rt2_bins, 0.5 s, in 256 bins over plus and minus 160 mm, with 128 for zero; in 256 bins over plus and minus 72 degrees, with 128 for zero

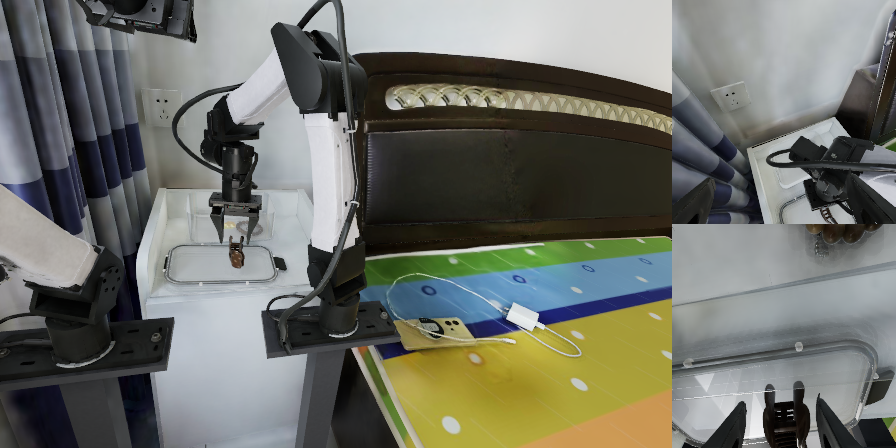R 248 -24 52, -12 2 -99, -11 -99 -1, 47. L 248 89 422, 85 -31 -43, -34 -94 0, 92. Camera -413 -2 431, 84 -31 -44, -28 -95 14

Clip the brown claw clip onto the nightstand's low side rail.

0 128 128 128 128 128 128 150 128 128 128 128 128 128 0
